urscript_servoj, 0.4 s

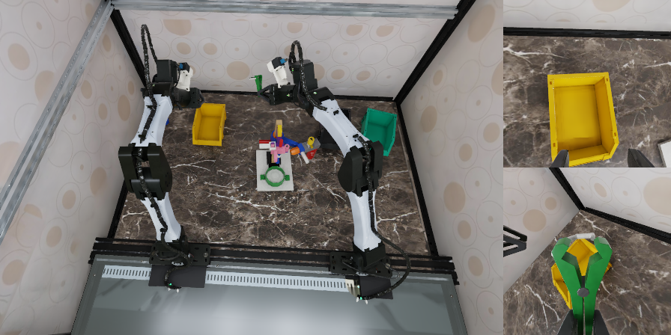R joints 27 132 127 -27 -33 13, 527 52 248, 40 80 -44, 65 -59 -48, 12. L joints 3 110 103 -45 18 0, 507 287 220, 59 -27 -76, -12 -96 25, 46. Camera -156 48 978, 46 3 -89, 5 -100 0
servoj([0.4657, 2.3058, 2.2179, -0.4742, -0.5746, 0.2237]) # right
rq_move(223) # right
servoj([0.0437, 1.9271, 1.8001, -0.7925, 0.3119, 0.0010]) # left
rq_move(131) # left

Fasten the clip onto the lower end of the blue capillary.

servoj([0.5569, 2.1612, 2.1076, -0.2912, -0.4675, 0.3107]) # right
rq_move(255) # right
servoj([-0.0495, 1.8010, 1.8109, -0.7817, 0.3822, -0.0608]) # left
rq_move(130) # left
